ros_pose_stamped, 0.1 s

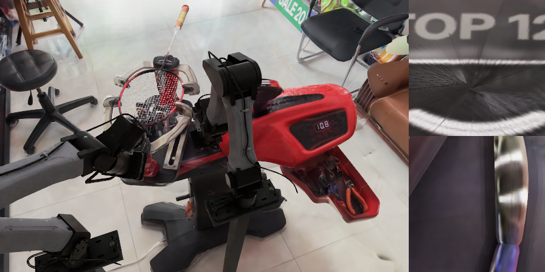R 310 -215 839, 47 5 -88, 4 -100 -3, 35. L 161 42 1023, 43 -24 -87, -50 -87 -1, 63. Camera -367 23 1752, 59 -22 -77, -35 -94 0
right_pose: {position: {x: 0.3099, y: -0.2148, z: 0.8390}, orientation: {x: -0.970, y: -0.013, z: -0.243, w: 0.020}}
right_gripper: {position: 0.0348}
left_pose: {position: {x: 0.1614, y: 0.0425, z: 1.0233}, orientation: {x: 0.935, y: -0.250, z: 0.246, w: 0.061}}
left_gripper: {position: 0.0633}

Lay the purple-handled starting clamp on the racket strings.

right_pose: {position: {x: 0.3177, y: -0.2218, z: 0.8407}, orientation: {x: -0.968, y: 0.003, z: -0.253, w: 0.003}}
right_gripper: {position: 0.0000}
left_pose: {position: {x: 0.1614, y: 0.0425, z: 1.0232}, orientation: {x: 0.935, y: -0.250, z: 0.246, w: 0.061}}
left_gripper: {position: 0.0624}
